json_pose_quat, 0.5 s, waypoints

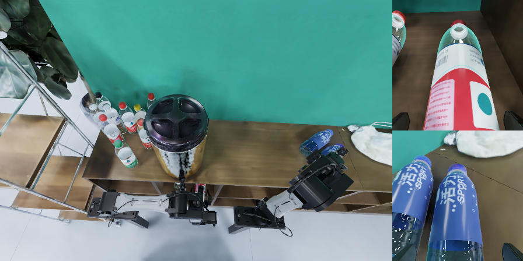R 247 -632 370, 54 -70 -46, -79 -61 1, 82. L 165 -61 34, 92 -4 -38, -4 -100 -1, 91. Camera -130 -30 1155, 54 1 -84, 5 -100 2
{"right": {"position": [0.247, -0.632, 0.370], "rotation": [0.230, 0.770, -0.374, 0.463], "gripper": 0.082}, "left": {"position": [0.165, -0.061, 0.034], "rotation": [0.008, 0.831, -0.021, 0.555], "gripper": 0.091}}

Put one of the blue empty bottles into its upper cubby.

{"right": {"position": [0.256, -0.637, 0.322], "rotation": [0.232, 0.765, -0.378, 0.467]}, "left": {"position": [0.093, -0.056, 0.032], "rotation": [0.042, 0.837, -0.077, 0.540], "gripper": 0.090}}
